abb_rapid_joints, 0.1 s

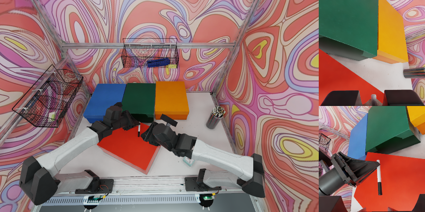R joints 63 67 59 -25 19 70, 182 14 244, 66 55 -51, 2 -69 -72, 37. L joints -32 73 56 -18 6 -52, 290 63 196, 63 -51 -58, 3 -73 68, 7. Camera -123 -52 866, 64 -2 -77, -2 -100 0
T_ROB_R: MoveAbsJ [63.0,66.6,59.0,-25.0,19.5,69.6], vmax, fine, tool0;
T_ROB_R: g_MoveTo 37.2;
T_ROB_L: MoveAbsJ [-31.9,73.3,55.5,-18.0,5.6,-52.4], vmax, fine, tool0;
T_ROB_L: g_MoveTo 6.9;

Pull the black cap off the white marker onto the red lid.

T_ROB_R: MoveAbsJ [63.2,67.7,57.4,-25.0,20.0,70.4], vmax, fine, tool0;
T_ROB_R: g_MoveTo 37.6;
T_ROB_L: MoveAbsJ [-33.0,72.9,55.7,-17.2,6.6,-54.0], vmax, fine, tool0;
T_ROB_L: g_MoveTo 0.0;
